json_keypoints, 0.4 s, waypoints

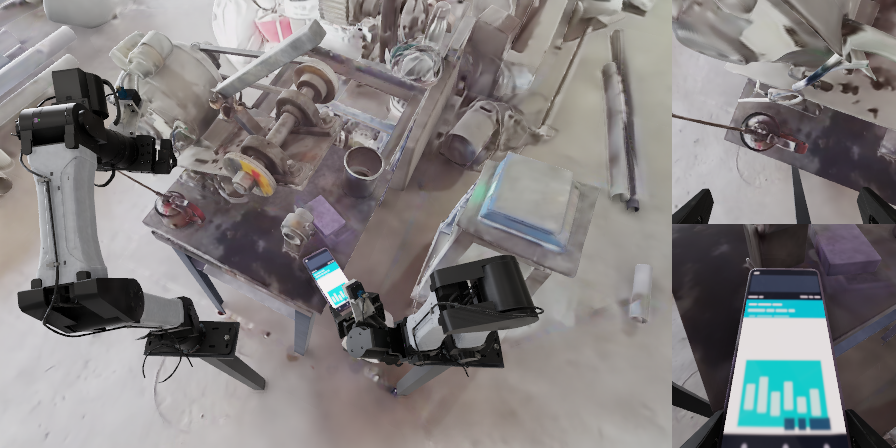R 97 -53 21, 70 54 -46, 57 -82 -8, 76. L 278 354 324, 50 1 -86, -1 -100 -2, 95. Camera -194 -44 892, 51 2 -86, 3 -100 -1
{"right": {"points": [12.9, -117.1, 76.7, 69.9, -13.5, 24.8, 124.8, -91.7, 17.3]}, "left": {"points": [217.7, 353.6, 428.1, 277.2, 297.1, 323.4, 278.9, 411.7, 325.3]}}

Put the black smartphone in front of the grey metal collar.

{"right": {"points": [21.3, -110.7, 70.2, 61.5, -8.1, 15.2, 106.4, -40.1, 15.9]}, "left": {"points": [217.6, 353.5, 428.1, 277.1, 297.1, 323.4, 278.8, 411.6, 325.3]}}
